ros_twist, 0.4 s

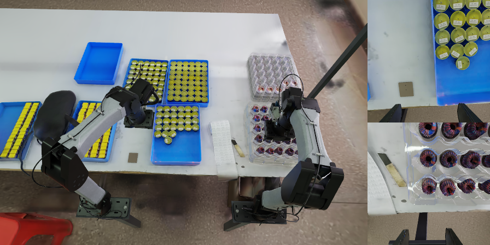R 256 -351 142, 6 2 -100, -3 -100 -2, 39. L 295 162 153, 20 -4 -98, -5 -100 3, 61. Camera -136 -14 913, 51 1 -86, 3 -100 0

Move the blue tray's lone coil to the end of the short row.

right_twist: {linear: {x: -0.004, y: 0.000, z: -0.077}, angular: {x: 0.00, y: 0.15, z: -0.01}}
right_gripper: {position: 0.038}
left_twist: {linear: {x: 0.011, y: -0.119, z: -0.090}, angular: {x: -0.01, y: 0.16, z: 0.00}}
left_gripper: {position: 0.060}
